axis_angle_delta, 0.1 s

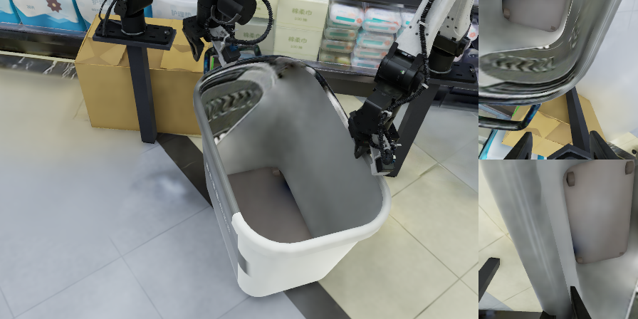R -275 -214 369, -4 11 -99, -26 96 12, 10. L -145 175 502, 4 8 -100, -65 76 4, 52. Camera -1044 0 1203, 64 6 -76, 14 -99 4

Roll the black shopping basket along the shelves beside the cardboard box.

right position: 2.2 0.1 0.6; rotation: -0.10 -0.03 -0.99 14.6; gripper: 0.7
left position: -1.5 1.5 1.5; rotation: 0.02 1.00 -0.02 5.4; gripper: 5.2
